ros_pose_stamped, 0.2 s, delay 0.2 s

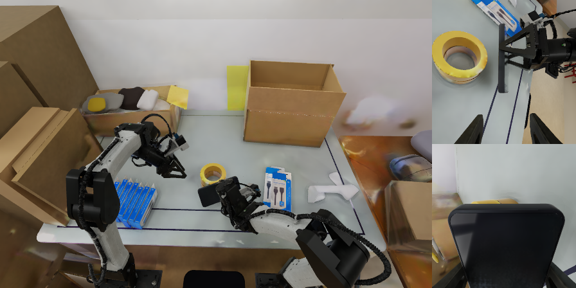R 305 -53 86, 76 23 -61, -55 -28 -79, 79. L 319 102 188, -12 -77 -63, -83 -28 49, 48. Camera -128 -42 850, 66 3 -75, 3 -100 -1
right_pose: {position: {x: 0.3052, y: -0.0534, z: 0.0860}, orientation: {x: -0.748, y: 0.495, z: -0.280, w: 0.342}}
right_gripper: {position: 0.0786}
left_pose: {position: {x: 0.3194, y: 0.1023, z: 0.1884}, orientation: {x: 0.783, y: -0.449, z: 0.155, w: 0.401}}
left_gripper: {position: 0.0484}

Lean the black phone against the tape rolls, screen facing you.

right_pose: {position: {x: 0.3182, y: -0.0359, z: 0.1159}, orientation: {x: -0.717, y: 0.501, z: -0.294, w: 0.386}}
right_gripper: {position: 0.0377}
left_pose: {position: {x: 0.3234, y: 0.1012, z: 0.1873}, orientation: {x: 0.780, y: -0.452, z: 0.164, w: 0.400}}
left_gripper: {position: 0.0472}
